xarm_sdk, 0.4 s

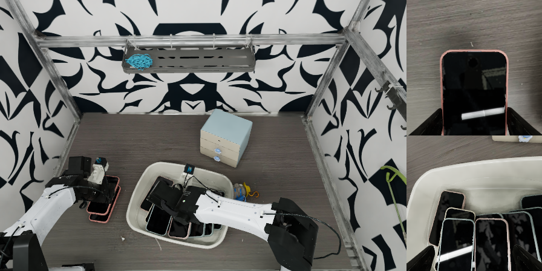R 259 33 135, 60 12 -79, -16 -95 -26, 91. L 296 318 81, 36 -2 -93, -12 -99 -2, 74. Camera -95 -42 910, 62 -1 -78, -1 -100 0
right.set_servo_cartesian([258.9, 33.2, 134.5, -162.0, -33.4, -19.6])
right.set_gripper_position(849)
left.set_servo_cartesian([295.7, 318.4, 80.7, -178.6, -21.4, -7.4])
left.set_gripper_position(694)

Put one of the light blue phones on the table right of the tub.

right.set_servo_cartesian([238.3, 76.9, 124.7, -163.3, -29.2, -21.4])
right.set_gripper_position(850)
left.set_servo_cartesian([308.6, 328.4, 58.4, -180.2, -24.7, -9.3])
left.set_gripper_position(306)
